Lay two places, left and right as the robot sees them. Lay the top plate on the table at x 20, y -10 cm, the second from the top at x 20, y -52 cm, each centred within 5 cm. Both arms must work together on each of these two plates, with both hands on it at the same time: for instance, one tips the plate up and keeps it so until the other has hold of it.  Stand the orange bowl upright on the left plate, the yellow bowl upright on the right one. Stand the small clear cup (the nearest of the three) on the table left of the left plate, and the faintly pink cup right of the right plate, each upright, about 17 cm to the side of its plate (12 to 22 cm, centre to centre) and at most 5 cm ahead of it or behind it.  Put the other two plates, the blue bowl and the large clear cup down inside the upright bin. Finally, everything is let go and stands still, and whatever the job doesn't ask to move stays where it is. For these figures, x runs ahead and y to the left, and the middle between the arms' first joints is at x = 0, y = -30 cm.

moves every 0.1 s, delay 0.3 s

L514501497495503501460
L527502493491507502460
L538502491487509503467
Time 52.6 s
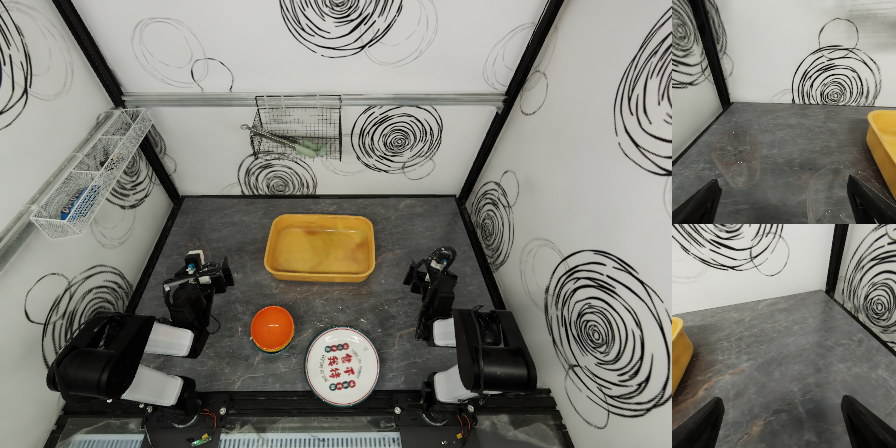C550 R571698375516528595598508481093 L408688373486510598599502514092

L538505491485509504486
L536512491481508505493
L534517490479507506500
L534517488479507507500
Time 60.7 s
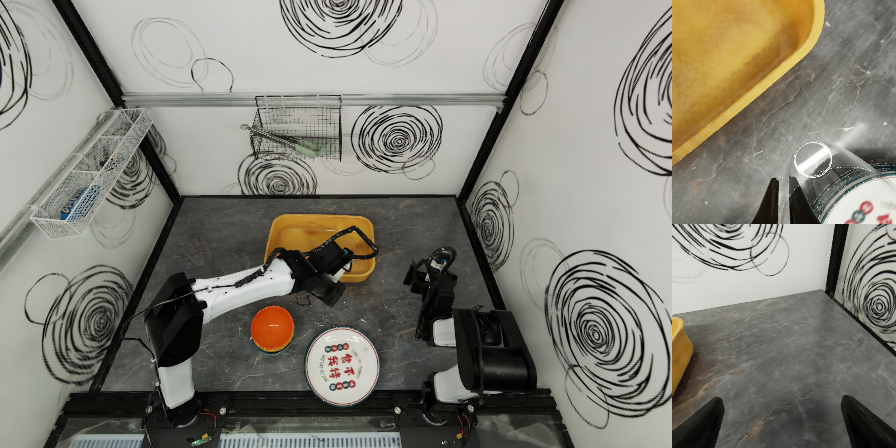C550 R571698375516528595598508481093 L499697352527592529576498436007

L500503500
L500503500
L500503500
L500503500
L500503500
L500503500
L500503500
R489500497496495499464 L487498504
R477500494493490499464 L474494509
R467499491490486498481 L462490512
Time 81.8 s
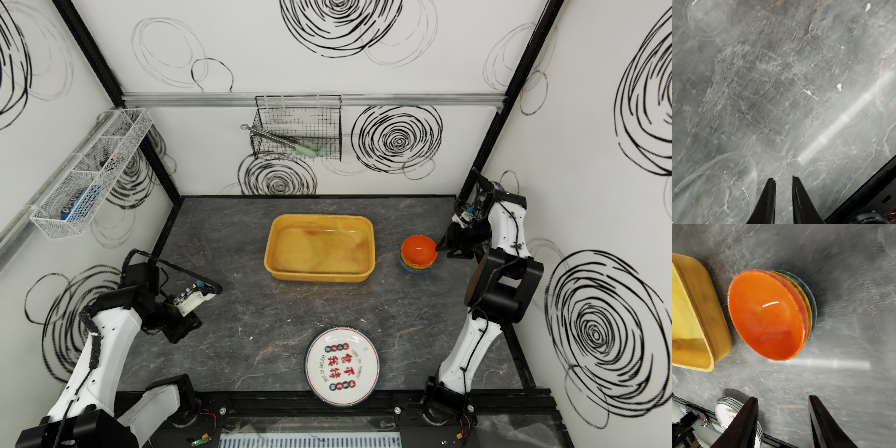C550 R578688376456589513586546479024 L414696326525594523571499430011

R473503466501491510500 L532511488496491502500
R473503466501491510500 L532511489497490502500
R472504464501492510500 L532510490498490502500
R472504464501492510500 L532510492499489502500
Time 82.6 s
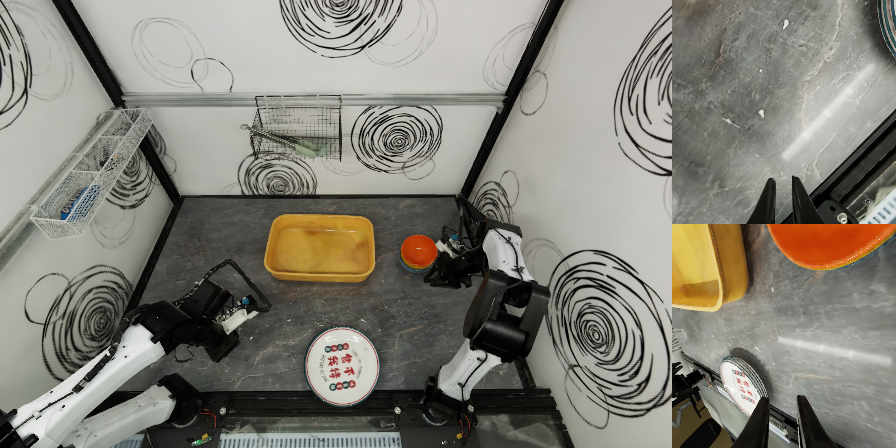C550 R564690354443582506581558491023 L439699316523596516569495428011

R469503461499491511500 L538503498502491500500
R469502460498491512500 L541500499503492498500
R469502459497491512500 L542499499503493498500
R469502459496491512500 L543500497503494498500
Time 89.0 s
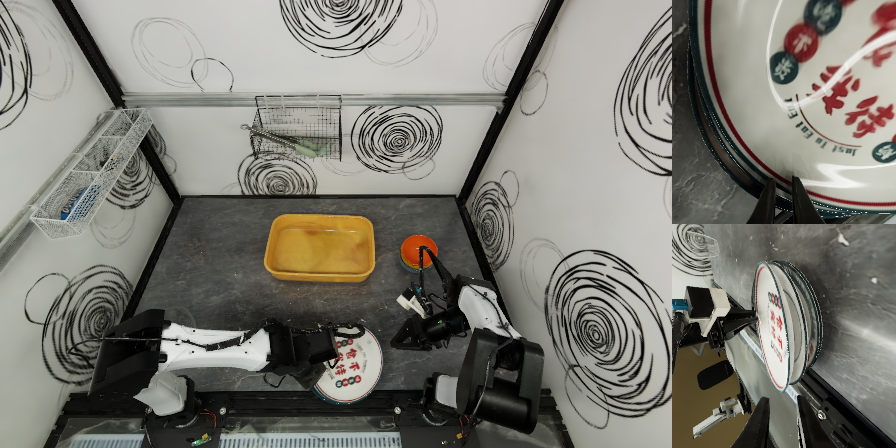C550 R537694313422561485560579511023 L486714304518598512574494433011

R481507508503505501500 L495503498
R485502509503505502500 L495503498
R487500509502506502500 L495503498
R488501508501505502500 L495503498
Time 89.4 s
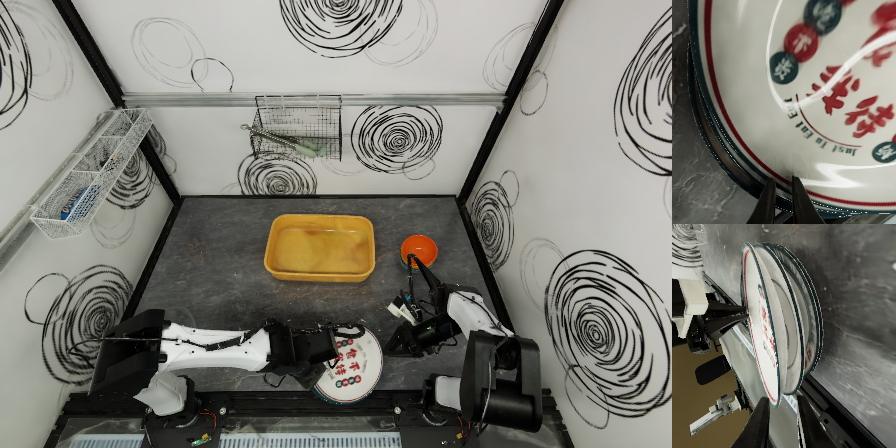C550 R531701310424562481561578511023 L486714304518598512574494433011

R487501506501504502500 L495503498
R488500506501504503500 L495503499
R489500507502505503500 L495503498
R490499507502504503500 L495503498
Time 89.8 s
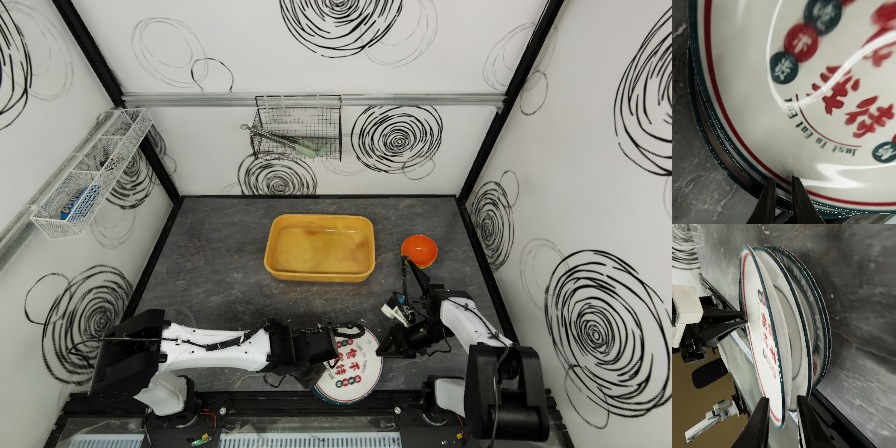C550 R528702310424563482562578511023 L486714304518598512574494433011

R493497507502504503500 L495503498
R495496508502503503500 L495503499
R496495507502503503500 L495503499
R496495506502502503500 L495503499
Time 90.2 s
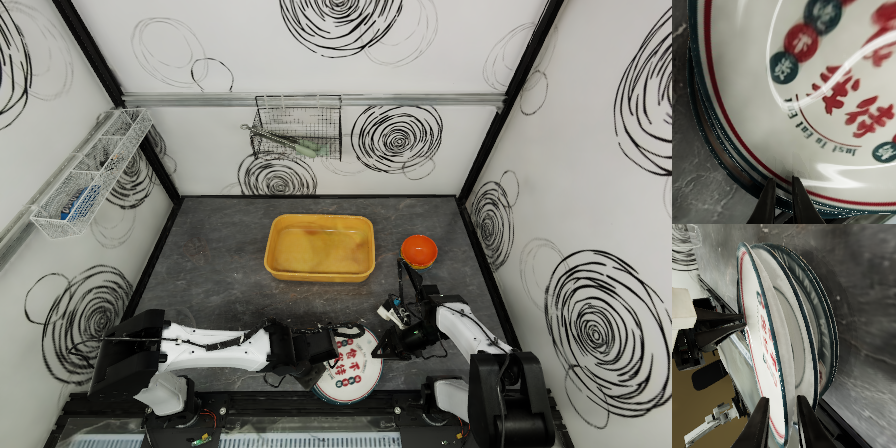C550 R526704310424563483562578510023 L486714304518598512574494433011

R496495505502502504478 L495503498
R497496505502502503478 L495503498
R498497503501501503493 L495502499
R496493503500501504495 L496502499
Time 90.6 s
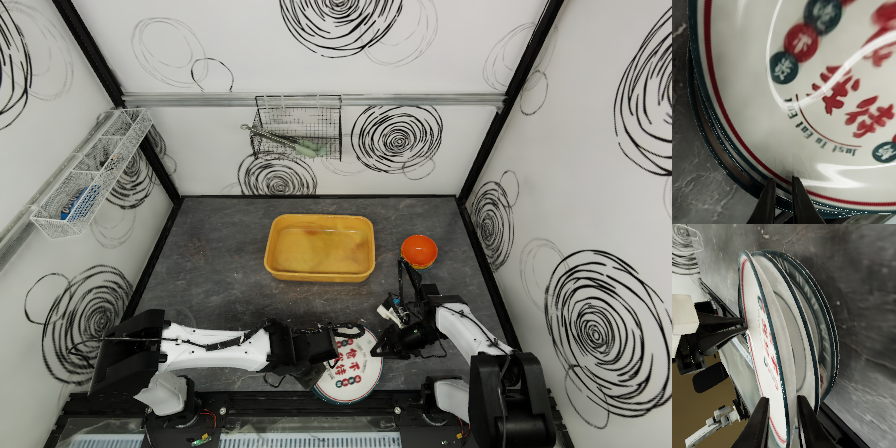C550 R525703311423563485562578510008 L485714304518598512574494433011

R496493503500501505495 L496502499
R496493503500501505495 L496502499
R496495502500501504495 L496502499
R496498502500501504495 L496502499
R496498502500501504495 L496502499
R496498502500501504495 L496502499
R496498502500501504495 L496502499
R496498502500501504495 L496502499
R496498502500501504495 L496502499
R496498502500501504495 L496502499
R496497502500501504495 L496502499
R496497502500501504495 L496503499
R496496501500501504495 L496503499
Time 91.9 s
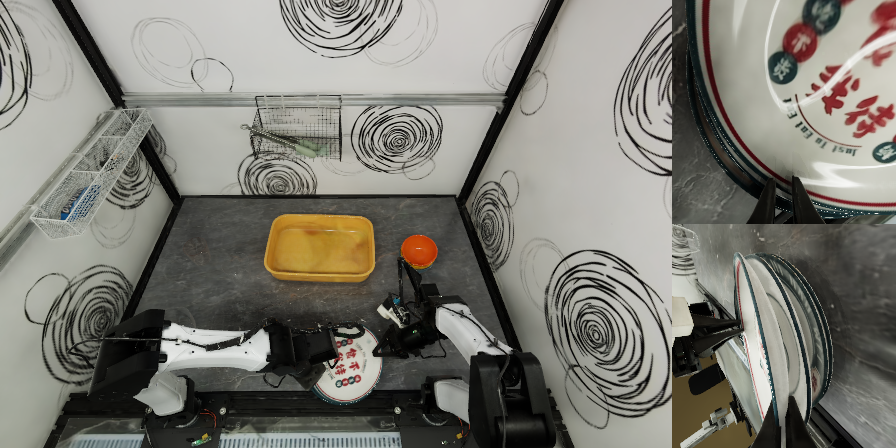C550 R526705312425564485563577511006 L485714304518598512574494433011

R496496501500501504495 L496503498
R497496501500501504495 L496503498
R497496501500501504495 L496503498
R497496501500501503495 L496503498
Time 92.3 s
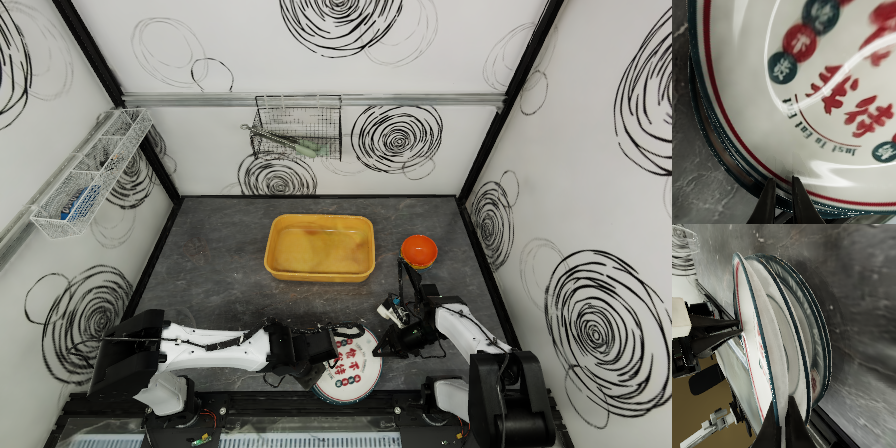C550 R526705312424564485563577511006 L485714304518598512574495433011

R496495500500500503495 L496503498
R496495501500500503495 L496503498
R497495501500501503495 L490494497
R497495501500501503495 L483485496
R497484501500501503495 L478477495
R498473500 L473470494
R492469502 L472469501
R486470503 L471469509
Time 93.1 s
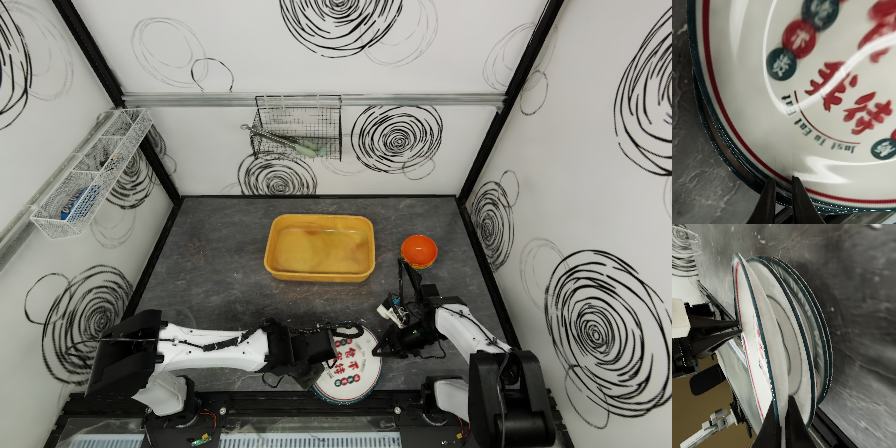C550 R525705312423562486561578510006 L483712303518598511574494433011

R475483504497499499500 L474472520502500499500
R471499505496499496500 L480470530506500495500
R466507508496500496500 L484470537508500493500
R464510513498501496498 L489469542510501490500
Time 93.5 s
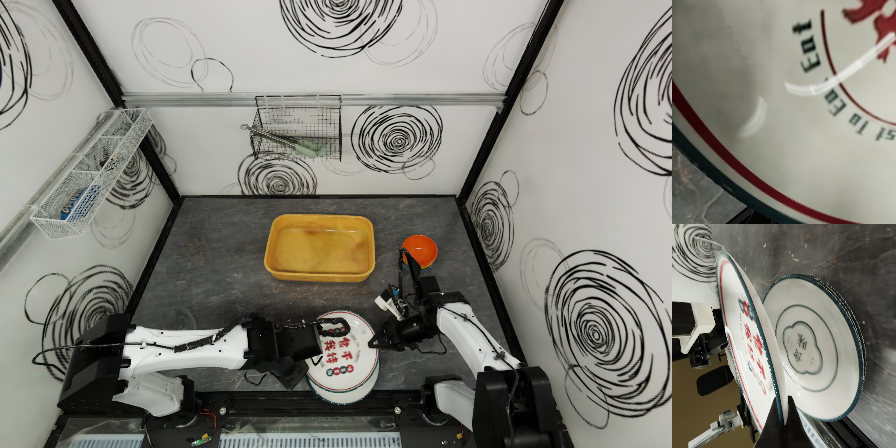C550 R520695315419558489557581512003 L472707303511599507575496434011

R462512519501502496498 L494468544511502489500
R461512523504503497498 L498467545513504487500
R459510526507503497498 L501467546513504486500
R458508532510504497498 L500465545513505486500
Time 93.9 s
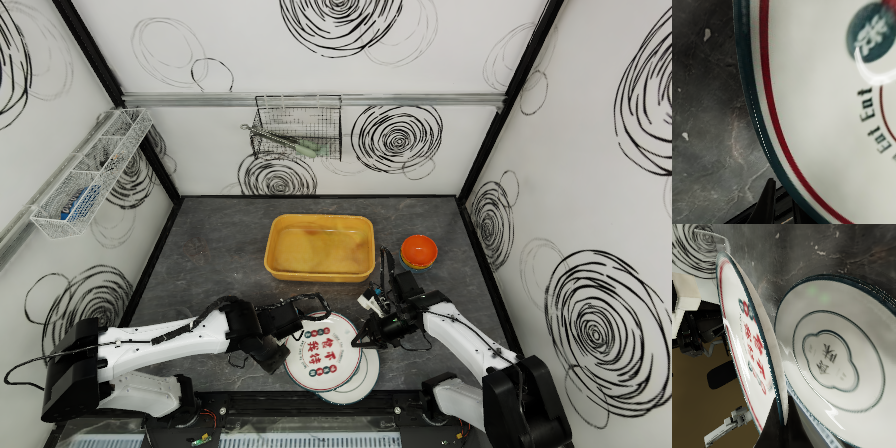C550 R509696314420557481557582505003 L459703311506600506578499437011

R457505538513506498498 L499464544513506487500
R455502543516507498498 L497462544513506488500
R455501547518508498498 L493461543513505490500
R454503548518509497498 L491462541512505491500
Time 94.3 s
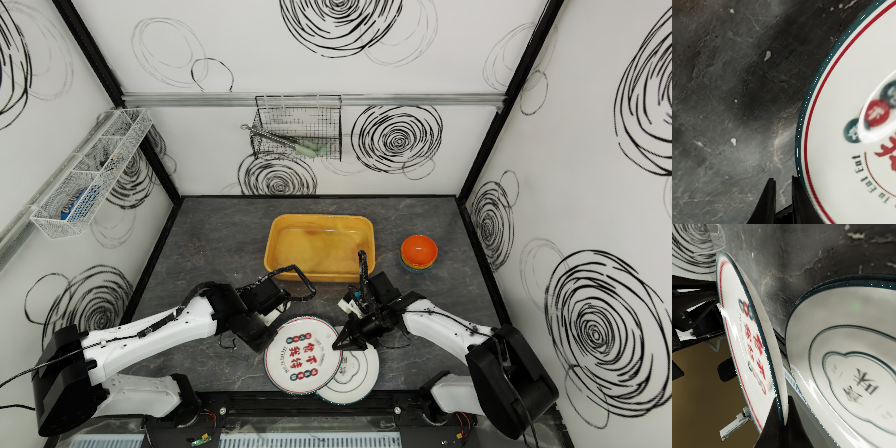C550 R496699314421554472556583500003 L454700322510599511579499439010

R455507549518510496498 L491464537512505492500
R456511548519511495498 L492466533511505494500
R456514548519511495498 L494470527510505495500
R456515549519512496498 L495472524509505496500
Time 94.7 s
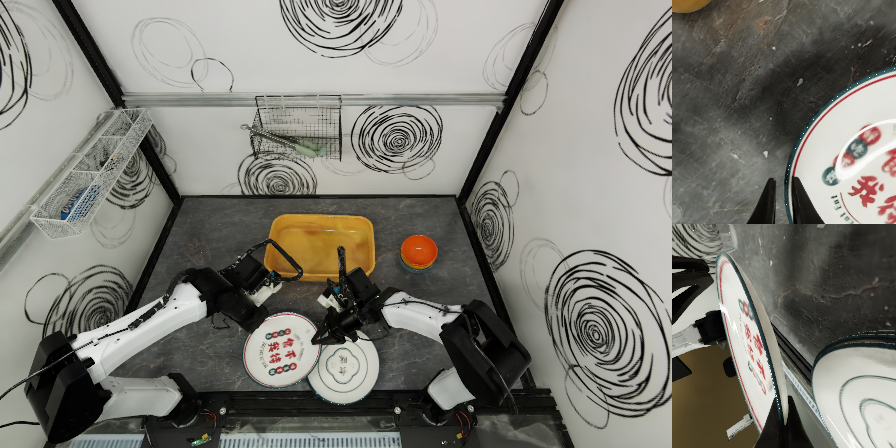C550 R485699317420551469553585500003 L449696331515598515579497439010

R455516550520512496498 L496474520509504496500
R456517549520512497498 L498475519509504496500
R467512545520512497498 L501476516509503496500
R470513543520512498498 L503476514508502496500
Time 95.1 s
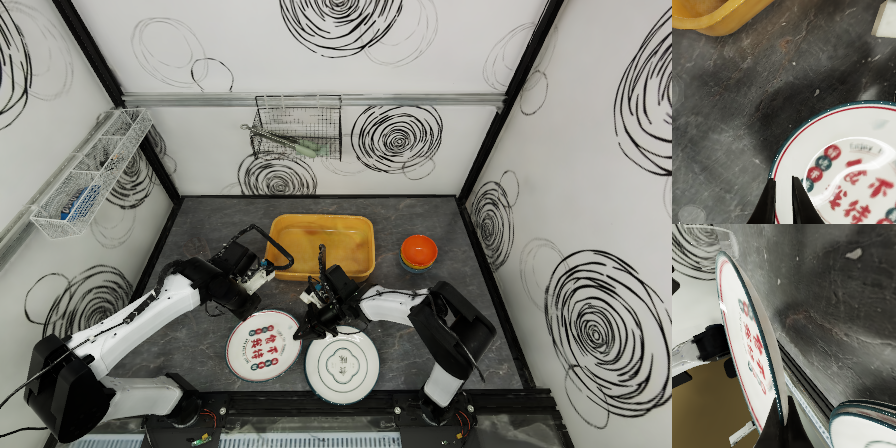C550 R471703322420551468554584499003 L445693338517597517578497437010

R472513543520513498498 L504477512508502497500
R470515543520512498498 L503477512508501497500
R475512540520512497498 L503478512508501497500
R480511539521512498498 L503478512508501497500
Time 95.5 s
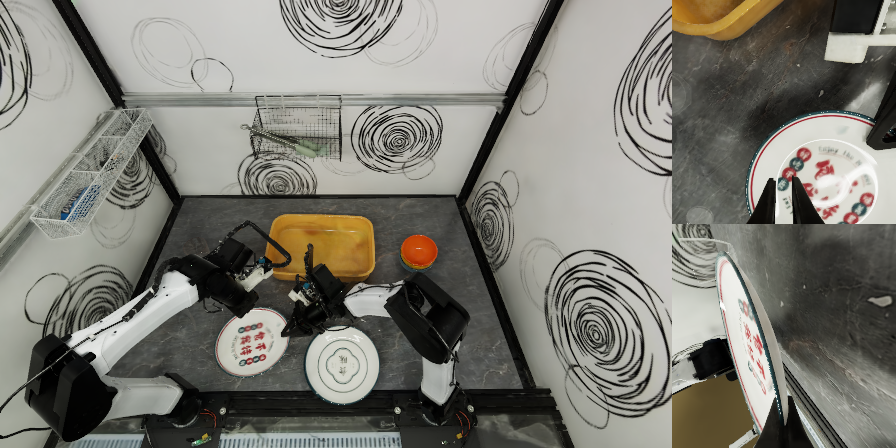C550 R464707324420551468554584499003 L445692339518597518577497436010

R483510538521512498498 L502481510508501497500
R484513537520512498498 L501487506506500498500
R485513537520512497498 L500492503504500499500
R485512537520512498498 L500496503
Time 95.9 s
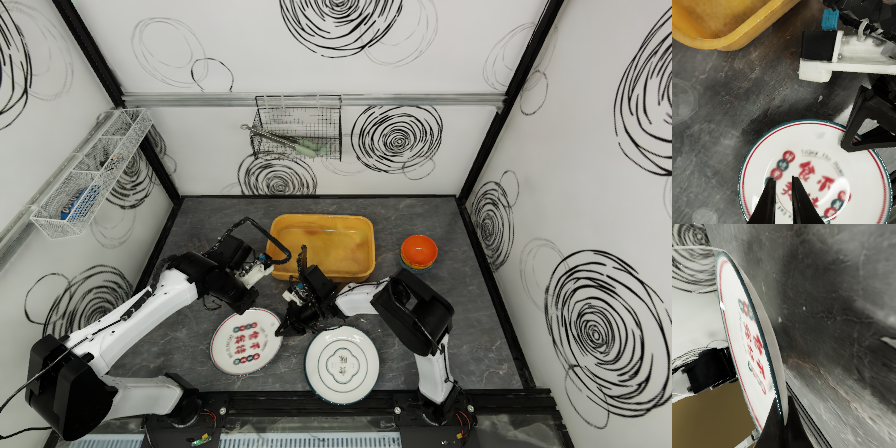C550 R460710326420551468554584500003 L445689341520596521576498435010

R485510537520512498498 L500498503
R485510537521512498498 L500499502
R485509536520512498498 L500499502
R486506536520511498498 L500499502
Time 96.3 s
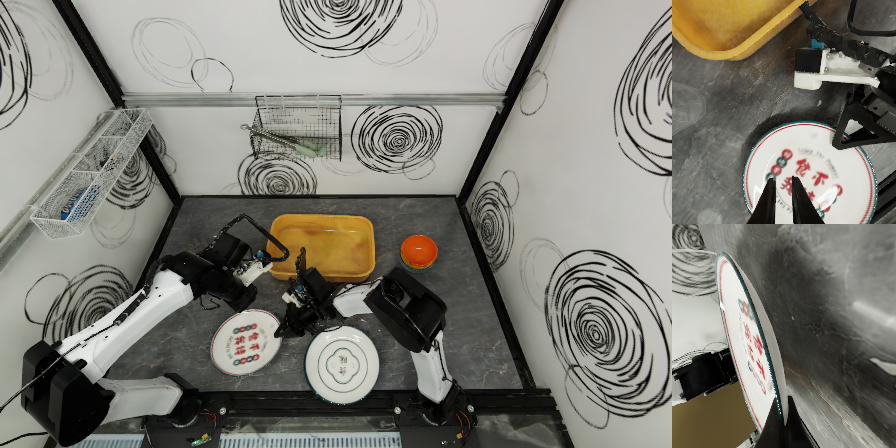C550 R459714326420551468554584499003 L445687341521595523576499435010

R487504536520511498498
R488502536520511498498
R489503535520511498498
R489503535520511498498
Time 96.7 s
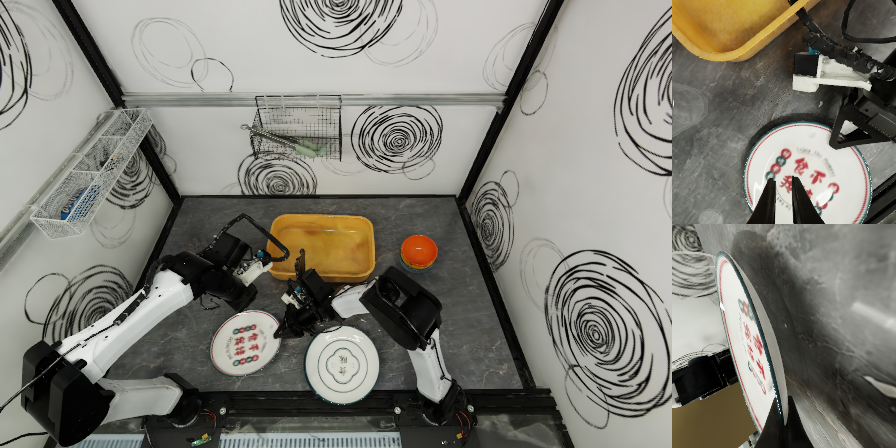C550 R458716326420551469554584499003 L445687342521595524576500435010

R490504533519511497498
R494506529516511496498
R498509524513510495498
R501511520510509494498
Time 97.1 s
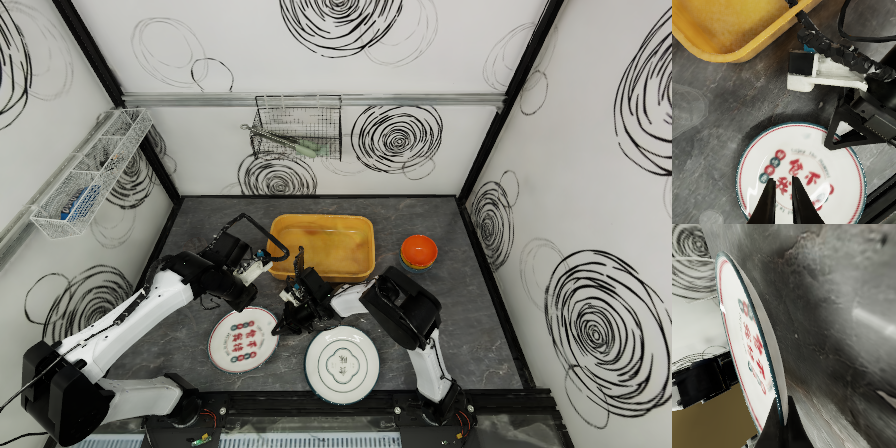C550 R456714329418551473552585503003 L445687342521595524576500435010

R502510516507508494498
R503509513505507495498
R502506510504506496498
R502505508503505497498
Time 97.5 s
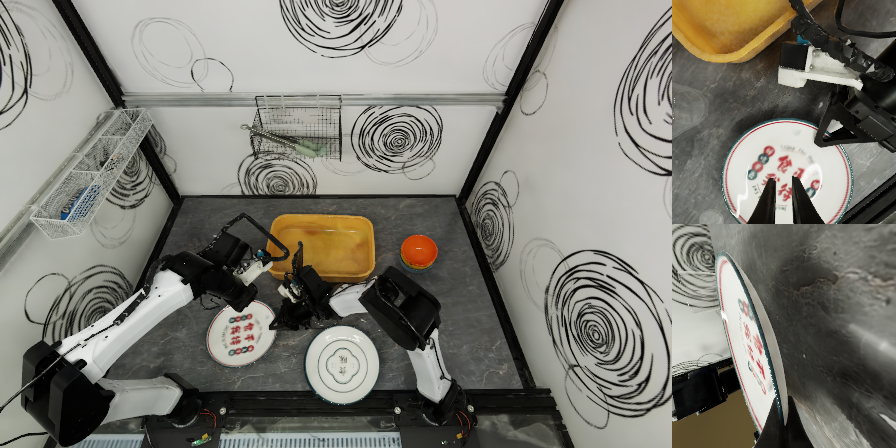C550 R455715333418554480553584508003 L445687342521595524576500435010

R501503505502503498498
R501501502
hold
hold
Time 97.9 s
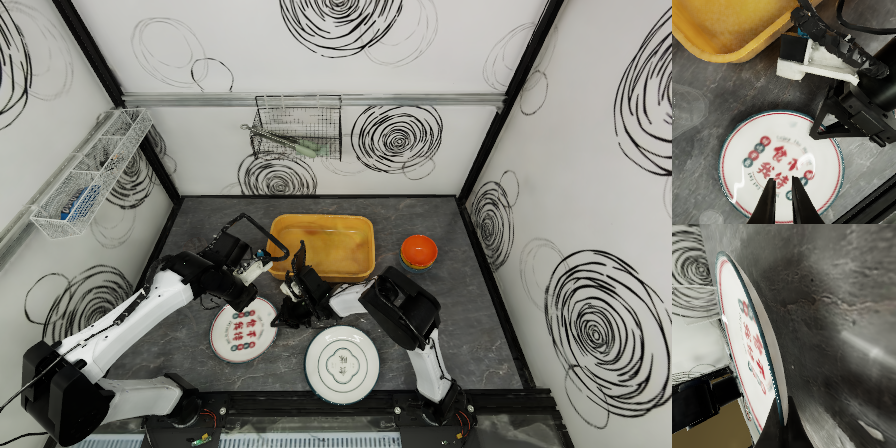C550 R455716335419557486556582509003 L445687342521595524576500435010

hold
hold
hold
hold
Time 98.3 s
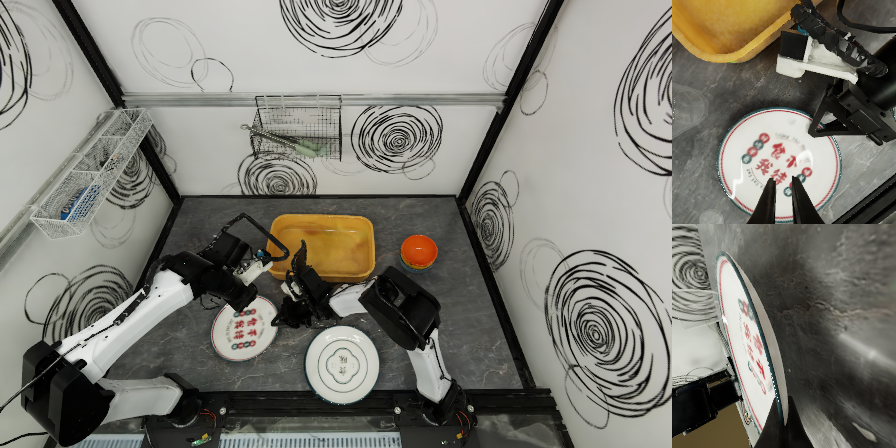C550 R455717336419557487557582509003 L445687342521595524576500435010

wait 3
R500500499499500500514
R501500498499500500512
R501500498499500500509
R501501498
R502501498
R502501498
R511495500 L509505490499500500500
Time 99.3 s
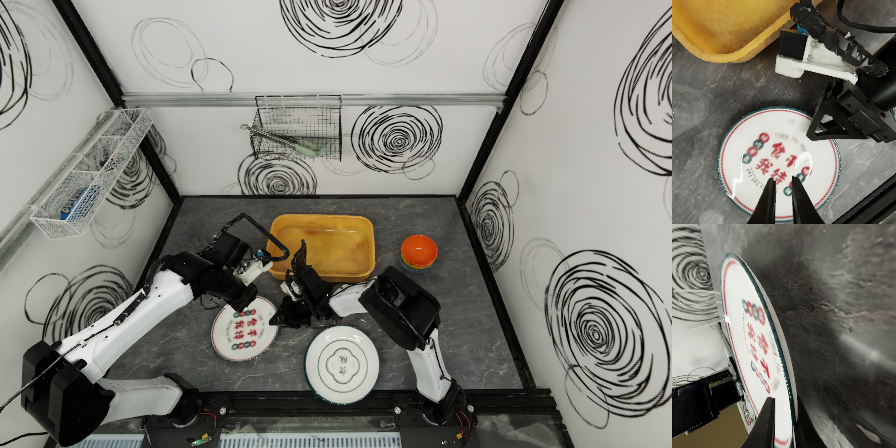C550 R455716336419557487556582509015 L445687342521595524576500435010

R521489502 L517510481498501500500
R526479502 L524516473497501501500
R527470504 L524522468495500501500
R532474499 L522525468494497502500
R539483491 L521524469495496502500
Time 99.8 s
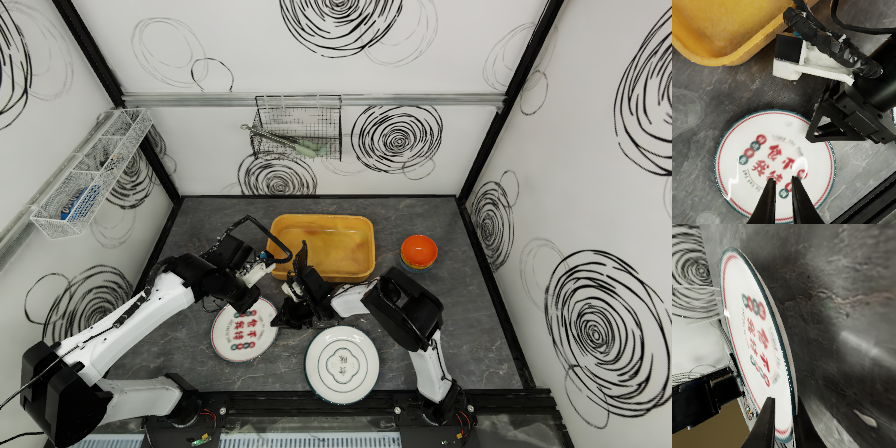C550 R458714335419557486556582508015 L450687338523594524574499433010

R546496485498499495500 L522524470495496502500
R548502483497499494500 L521524470496496503500
R547502484498499495508 L520526471495495503500
R547501484499499495508 L520528470495495504500
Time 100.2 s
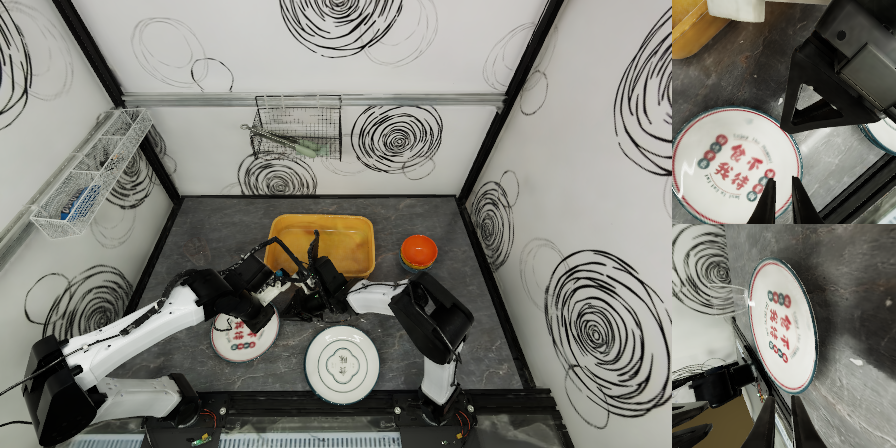C550 R467703335417555488554584510015 L459692328522595520572497431010

R547501483499498496505 L519529471495495504500
R547501482498498496500 L519528470495496504500
R548502481497498495500 L519527471495496504500
R548503480497498495500 L518527472496496504500
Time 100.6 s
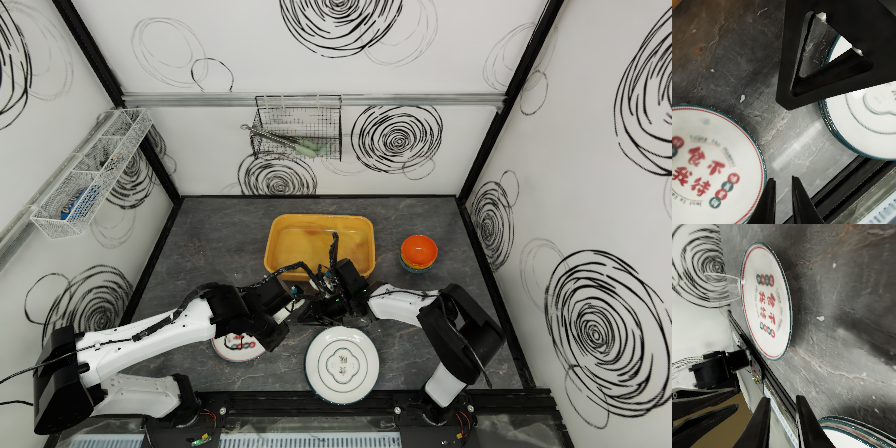C550 R481701331418556489555583510022 L468697318522596516572496431010

R548503478496497495500 L515525475496496504500
R548504476496497495500 L512522478497496504500
R547505474495497495500 L508519483498496504500
R547505472494497496500 L507517486498497504500
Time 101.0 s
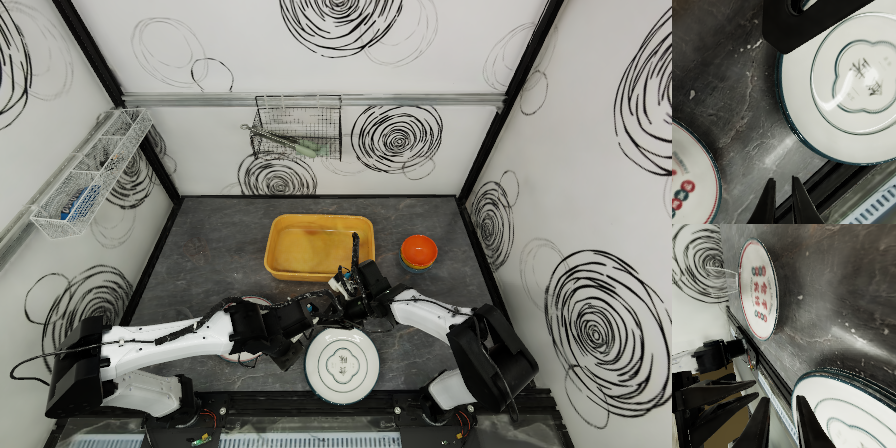C550 R492699329418557490556582511022 L475701310521597513572494431010

R547504471493496496500 L505514489499497504500
R547503470493496496500 L504512491499497503500
R546502467493495497500 L502508494499498503500
R544499466493494498500 L500506497
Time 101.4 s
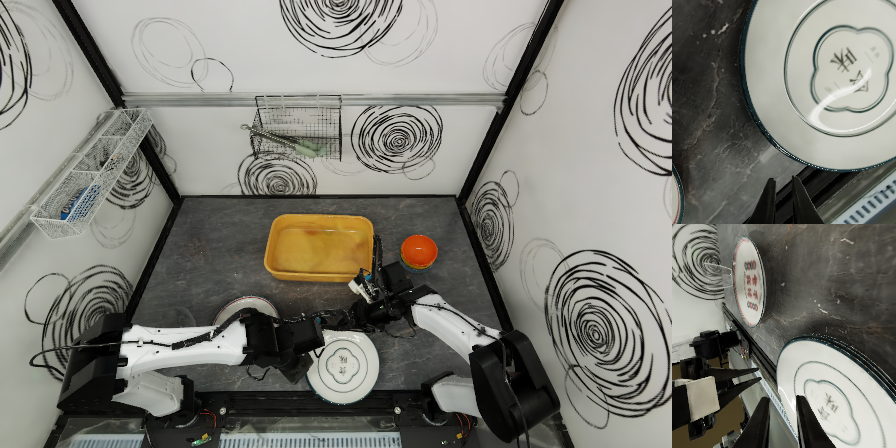C550 R508697326419558493558581512022 L479706304519598511573494432010

R529498470493494499500 L498506498
R525495471493494500500 L497507498500499503500
R523493474494494500500 L496507498500500503500
R526492478494496500500 L496506498
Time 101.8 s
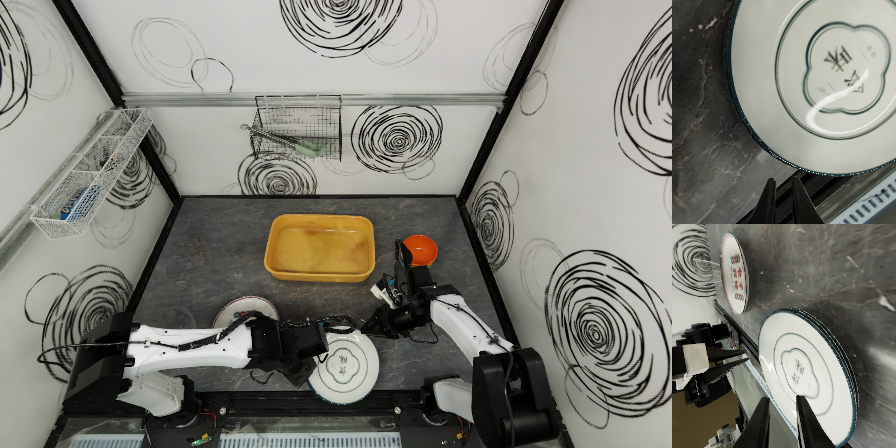C550 R521698323421561494560579511022 L481706303519598510574493433010

R517494480493495500500 L496505499
R514495478492495499500 L497504499
R514496479492495499500 L497504499
R515496481492497498500 L497503499
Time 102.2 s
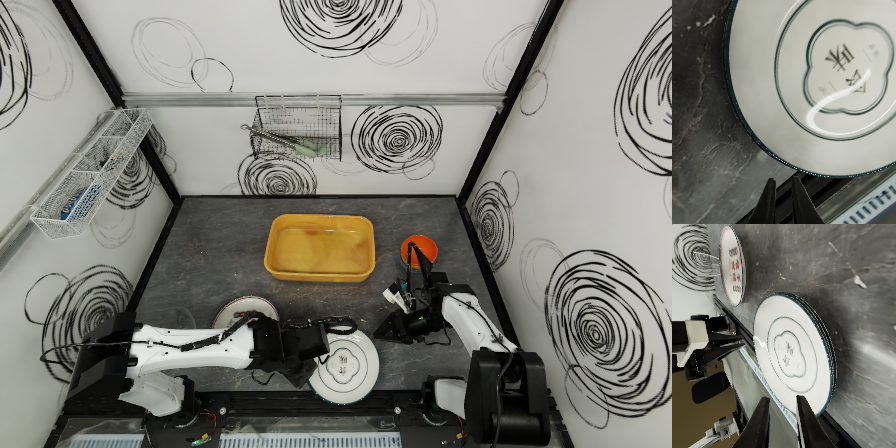C550 R529696319420560494559579513022 L481707303518598510574494433010

R513496482491497498500 L497502499
R511495481491496499500 L497502499
R511495481490496499500 L497502499
R511495482490497500500 L498501500
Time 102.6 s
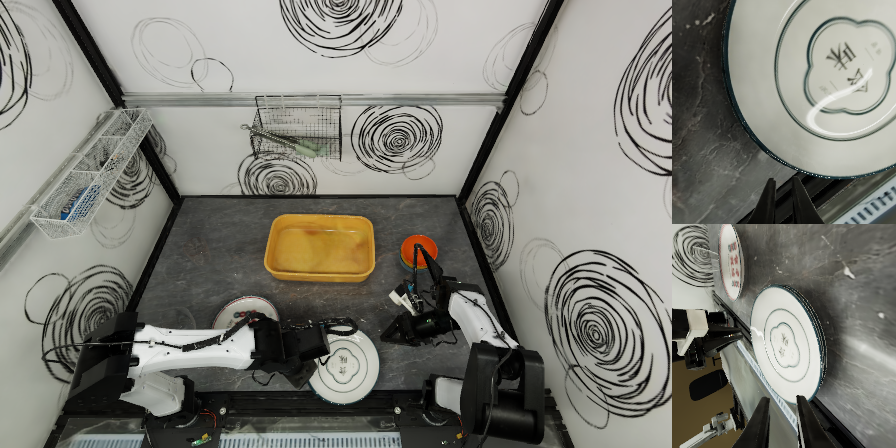C550 R532696318421561493560579515022 L481708303517598511574494433010

R509494482490497500500
R506494482490497500500
R503494483490497500500
R501494484489497500500
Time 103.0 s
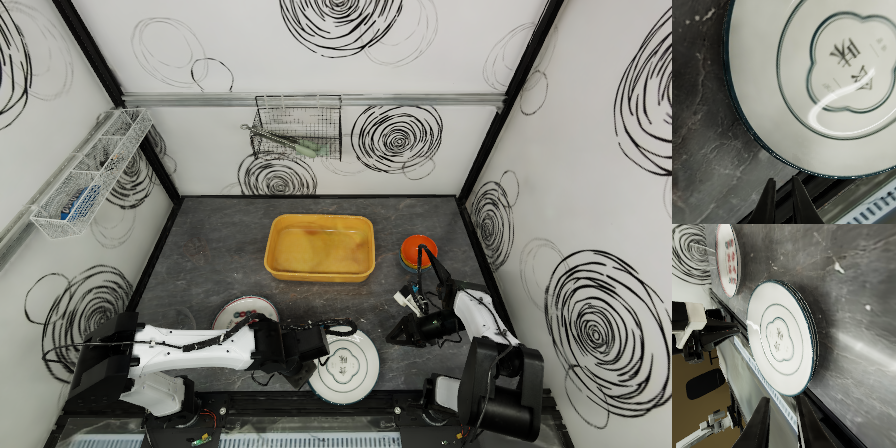C550 R535696317422562493560578516022 L480708303516598510574495433011

R501494485489498501500
R501494485489498501500
R501495485489499501500
R500495486490499501500
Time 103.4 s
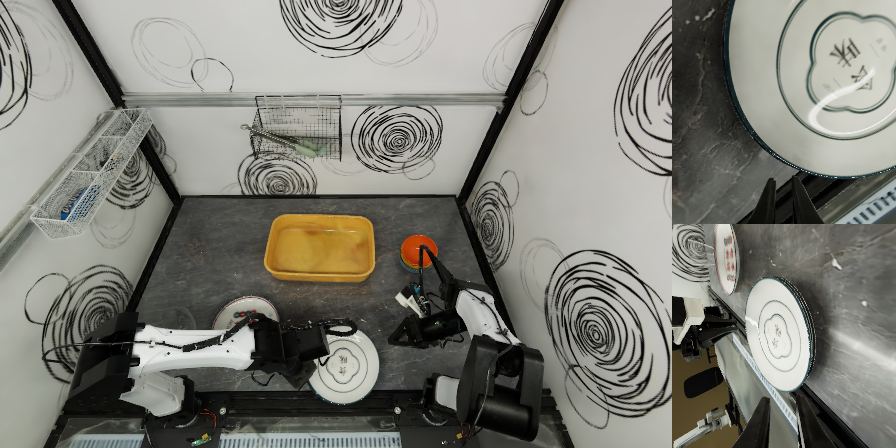C550 R536696316422562492561578517022 L480708303516598510574495433011

R499495488492499501500
R499495490493499501500
R499496493495500501500
R499498496497500501500
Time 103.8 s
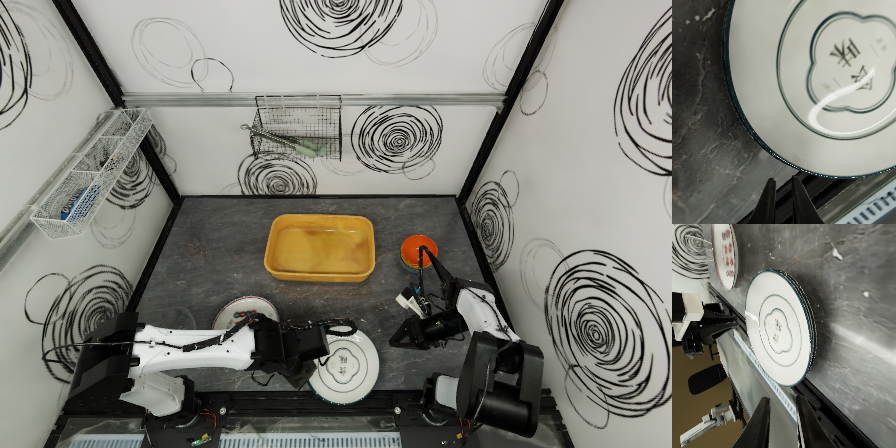C550 R537696314422562488560579514022 L480708303516598510574495433011

R499499498
hold
hold
hold
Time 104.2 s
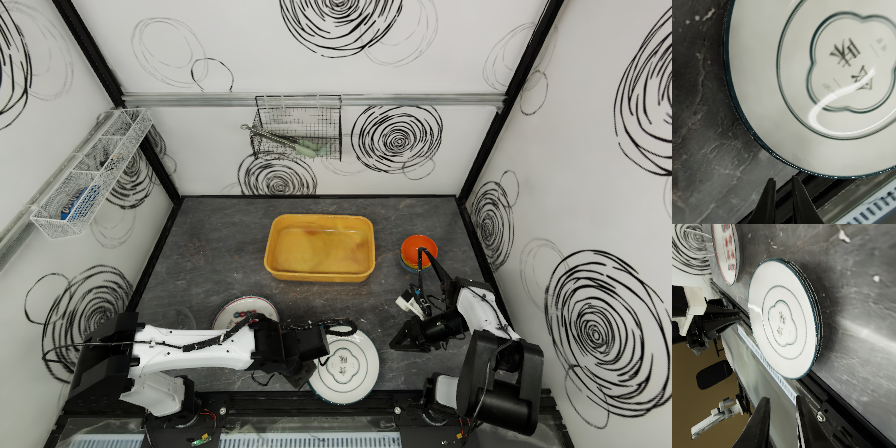C550 R536695313422561485560579511022 L480708303516598510574495433011

hold
L499499502
L499498504
L499507504
L499514503
L500515502
L502513502
L504510502
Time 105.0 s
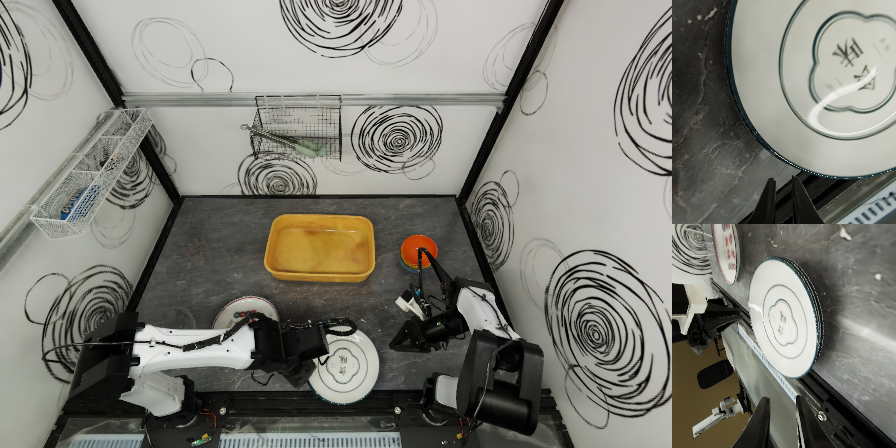C550 R536694312422561485560580510022 L479709303516598511574495433011

L505509502
L504510502
L507509503
L509509503
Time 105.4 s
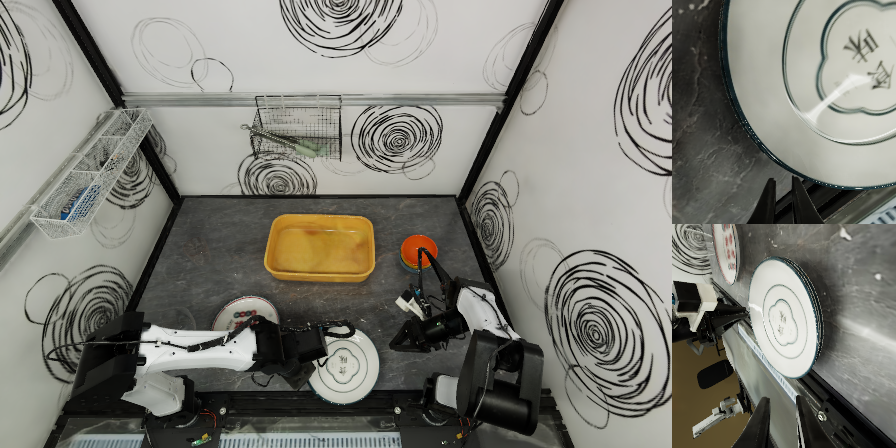C550 R536694312422561485560580510022 L479712303516598511574495433011

L510508503
L513507504
L516505504
L518504505
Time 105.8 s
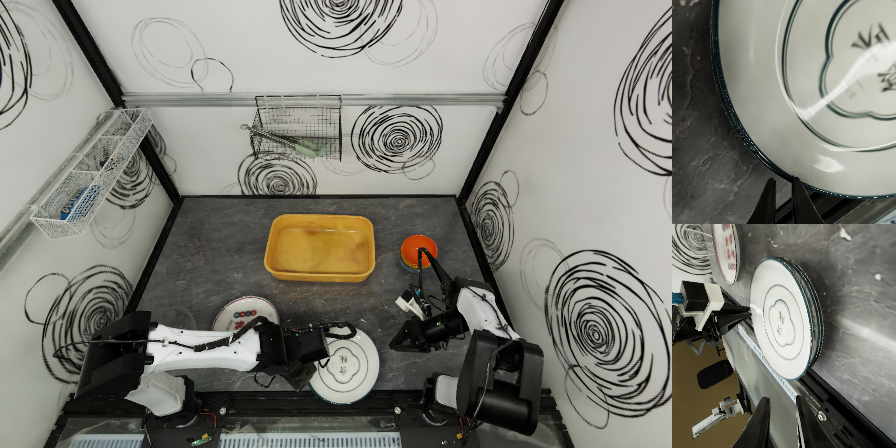C550 R536695313422561485560580511022 L479715303514598510574496433011

L517504504
L514503503
L511503503
L510503502
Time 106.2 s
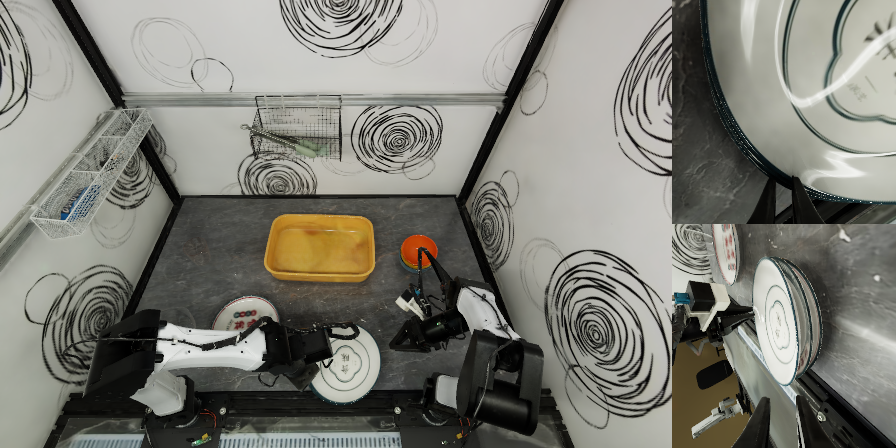C550 R536695313422561485560579511022 L481715304514598510574496433011

L510503502
L510503502
L509503502
L507502501
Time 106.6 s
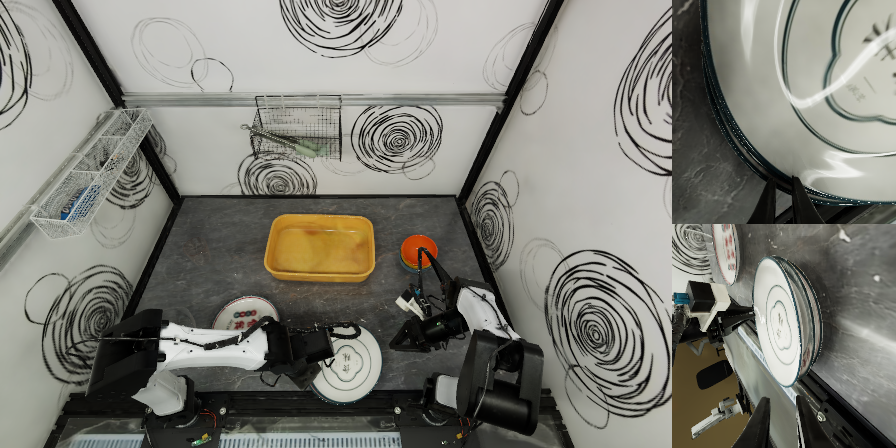C550 R536695313422561486560579511022 L482715304514598510574496433011

L506501501
L505501501
L503501500
L502501500
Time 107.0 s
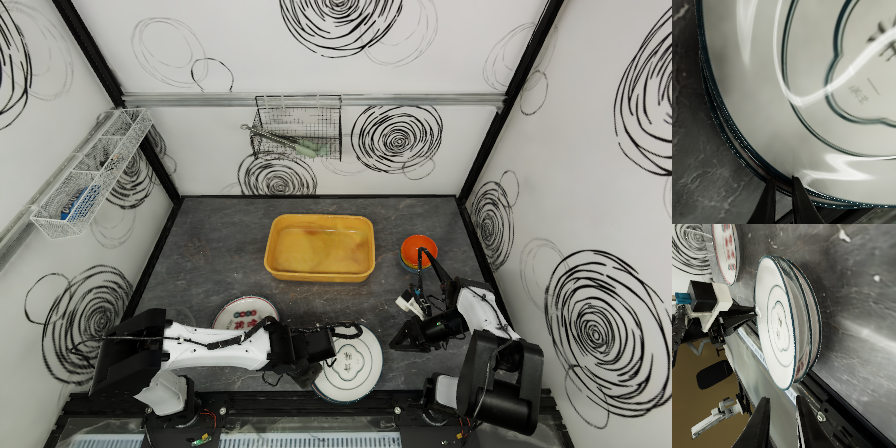C550 R536695313422561486560579511022 L483716304515598510574496433011

hold
hold
hold
hold
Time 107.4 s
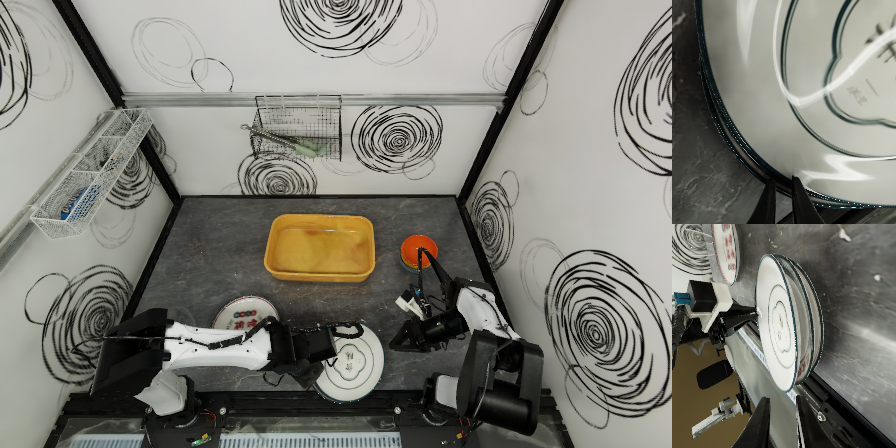C550 R536695313422561485560580511022 L484716305516598511574495433011

hold
R497506502
R494512504
R492517506
R490519508
R487515508
